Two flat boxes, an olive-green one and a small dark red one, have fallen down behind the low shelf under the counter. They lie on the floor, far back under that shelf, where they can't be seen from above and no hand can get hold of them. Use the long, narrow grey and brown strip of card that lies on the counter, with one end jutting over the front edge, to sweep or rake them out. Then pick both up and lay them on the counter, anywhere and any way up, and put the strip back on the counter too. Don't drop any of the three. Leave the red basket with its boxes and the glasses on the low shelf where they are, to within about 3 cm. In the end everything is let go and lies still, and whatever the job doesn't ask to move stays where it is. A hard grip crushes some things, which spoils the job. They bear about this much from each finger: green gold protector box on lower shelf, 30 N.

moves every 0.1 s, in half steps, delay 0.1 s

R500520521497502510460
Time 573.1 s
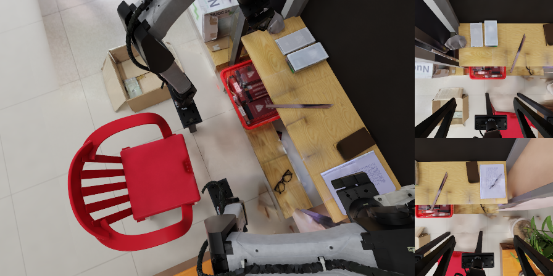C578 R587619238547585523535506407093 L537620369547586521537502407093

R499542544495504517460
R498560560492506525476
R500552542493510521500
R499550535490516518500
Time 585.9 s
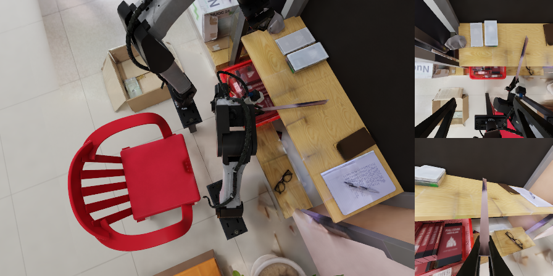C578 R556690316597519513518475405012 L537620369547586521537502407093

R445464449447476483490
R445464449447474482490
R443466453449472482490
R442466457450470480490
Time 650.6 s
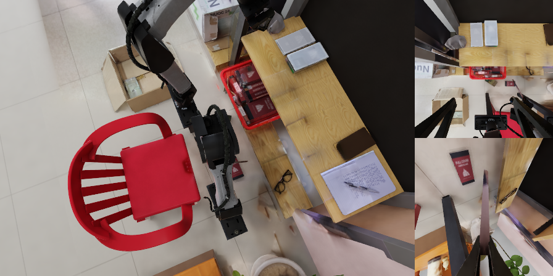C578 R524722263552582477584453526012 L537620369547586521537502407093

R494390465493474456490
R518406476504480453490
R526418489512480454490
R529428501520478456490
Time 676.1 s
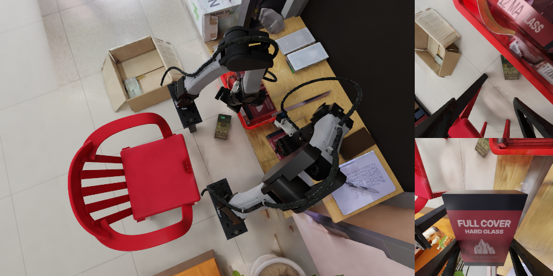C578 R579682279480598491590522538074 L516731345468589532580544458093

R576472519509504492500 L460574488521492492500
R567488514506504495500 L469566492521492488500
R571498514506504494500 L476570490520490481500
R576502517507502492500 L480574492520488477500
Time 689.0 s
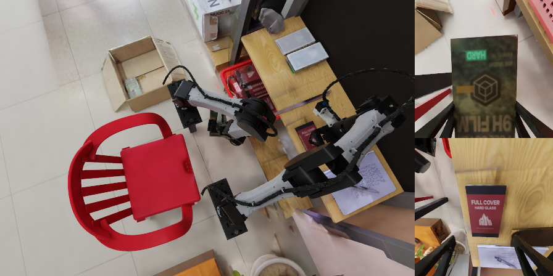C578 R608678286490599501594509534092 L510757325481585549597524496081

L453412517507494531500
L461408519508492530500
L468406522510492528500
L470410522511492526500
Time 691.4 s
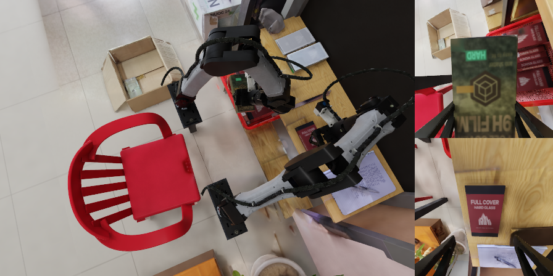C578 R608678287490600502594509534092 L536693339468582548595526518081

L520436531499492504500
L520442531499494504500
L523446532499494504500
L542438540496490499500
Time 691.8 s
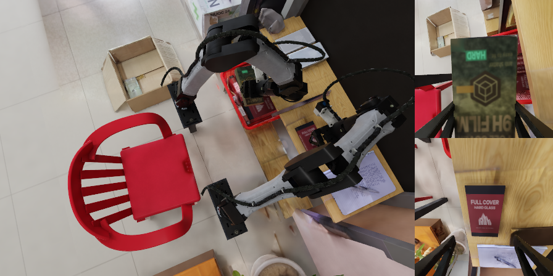C578 R608678287490600502594509534092 L543685343470584545595522523081

L527454534497492501500
L525474533496494505500
L529490534496494507500
L550488543496492501500
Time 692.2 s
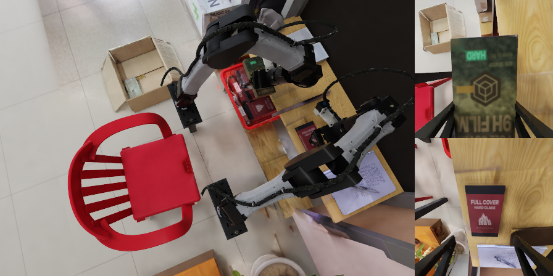C578 R608678287490600502594509534092 L552679349473586543595515528081

L560494550497492497500
L558500549497492495500
L552510543497494497500
L551524545499494497500
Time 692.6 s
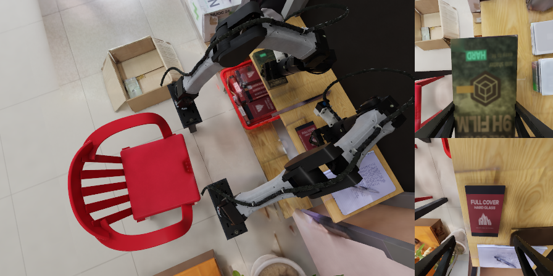C578 R608678287490600502594509534092 L563678357478588542594508534081

L554532548499496496500
L545532537
L539542531501498498500
L530548524501498498500
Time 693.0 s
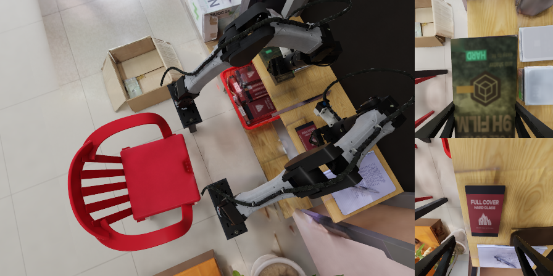C578 R608678287490600502594509534092 L570682363479589541593505536081

L525544520
L518546516
L514542515
L511540512
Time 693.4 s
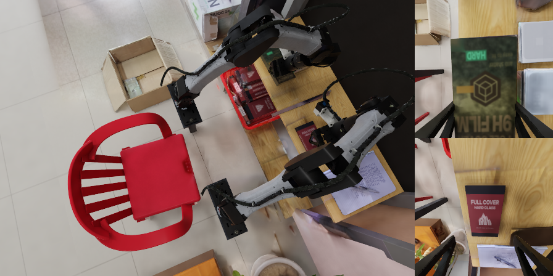C578 R608678287490599502594509534092 L573687365481589541593503537081

L505538510
L500538508
L494540506
L492540506500500506500
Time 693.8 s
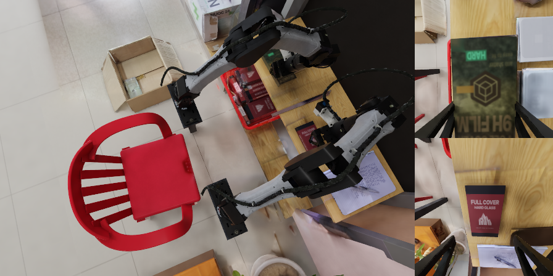C578 R608678287490599502594509534092 L575690365483589542593501537081

L492540506500500506500
L494540506500500506500
L496534507500500506500
L494528506500500506500
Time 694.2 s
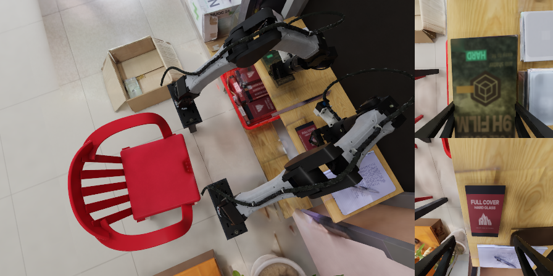C578 R608678287490599502594509534092 L575693365483589542593500537081

L492524506500500506500
L490522505500500508500
L490520505500500508500
L492518506500500508500
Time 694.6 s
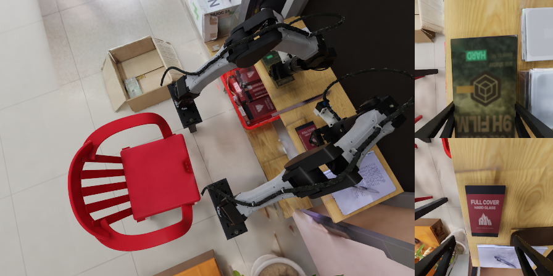C578 R608678287490599502594509534092 L575694365483589542593501537081

L492516506500500506500
L494508505
hold
hold
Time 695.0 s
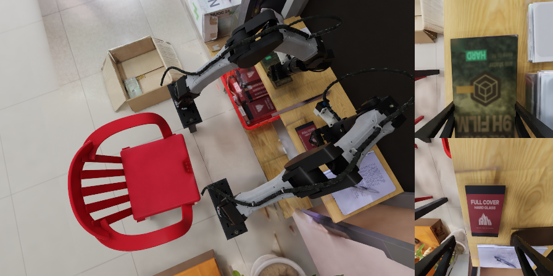C578 R608678287490599502594509534092 L574696365481589542593503537081

L499500502499502502514
L497500501499502502512
L499498502499500502508
hold
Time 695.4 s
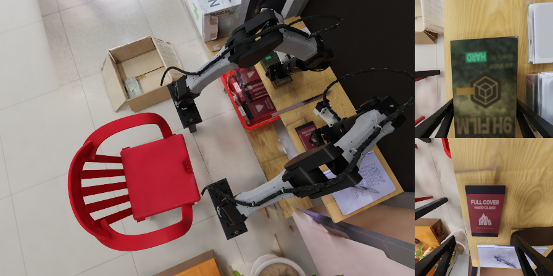C578 R608678287490599502594509534092 L573696366480589542593504537092

L503498497
L503498497
hold
L501498496
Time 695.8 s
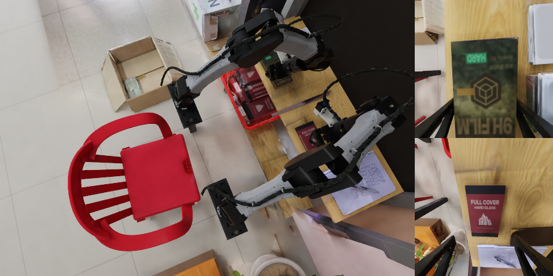C578 R608678287490599502594509534092 L573696366479589541593504537092

L501492496
L501486496
L503478499
L503472499
L501462498
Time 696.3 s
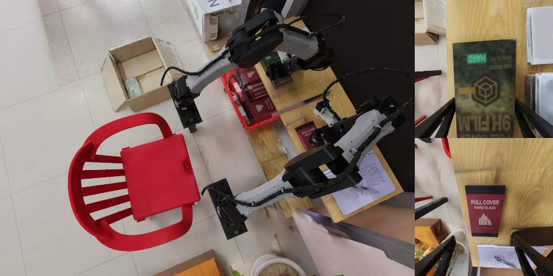C578 R608678287490599502594509534092 L574694366479589541593504537092

L499454497
L499428497
L501402498
L499414497
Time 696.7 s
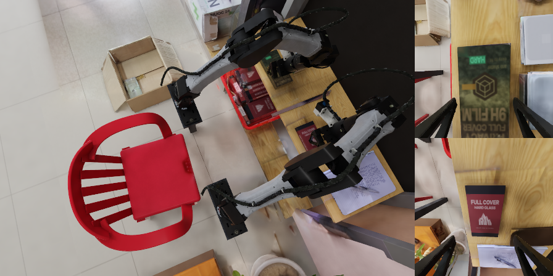C578 R608678287490599502594509534092 L574688366478588541593506537092

L495438496
L489462495
L493470496
L499470497502500494500
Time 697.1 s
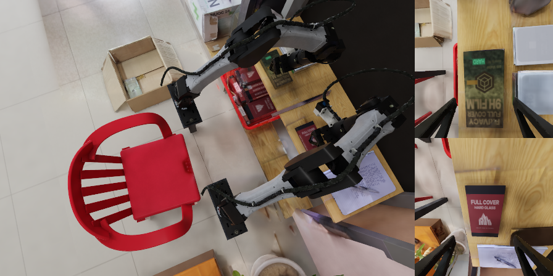C578 R608678287490599502594509534092 L574684366477588541593507537092

L501470496502500492500
L501472498502500492500
L500478500502500494500
L498492499
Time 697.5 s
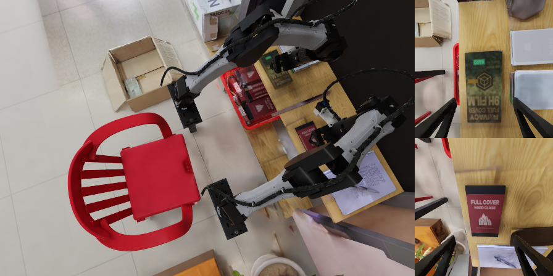C578 R608678287490599502594509534092 L574680366481589542593503537092

L496506499
L496512499
L497510501
L500508500
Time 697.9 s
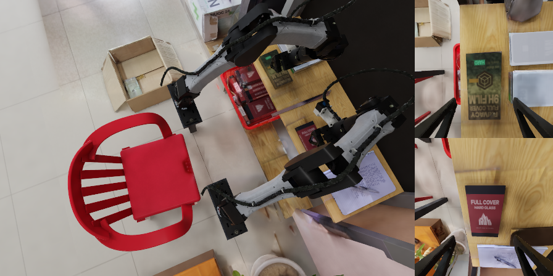C578 R608678287490599502594509534092 L574680366480589542593503537092

L500506500
L500506500
L502506501
L502506501
L502506501
L502506501
L502504501
L502504501
L502504501
L502504501
L500504500
L500504500
L500504500
L500504500
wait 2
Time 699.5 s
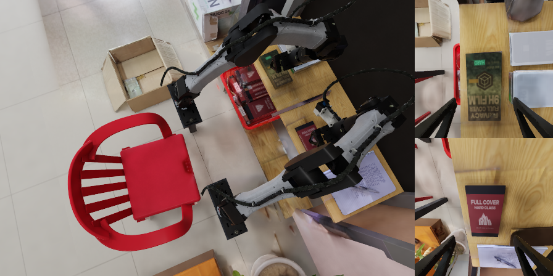C578 R608678287490599502594509534092 L574680366480589542593504537092

hold
hold
hold
hold
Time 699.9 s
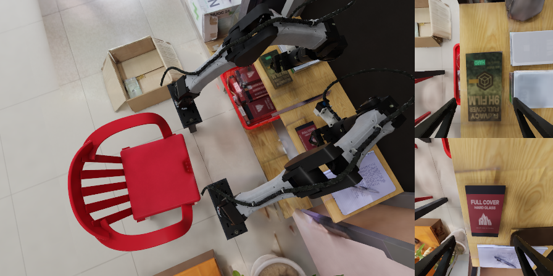C578 R608678287490599502594509534092 L574680366480589542593504537092

hold
hold
hold
hold
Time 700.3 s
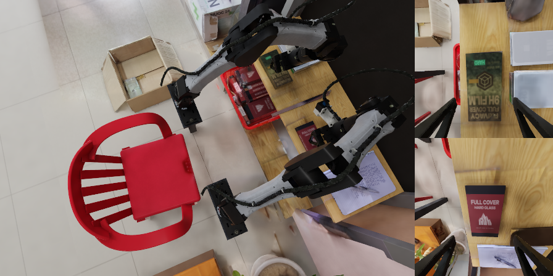C578 R608678287490599502594509534092 L574680366480589542593504537092

done
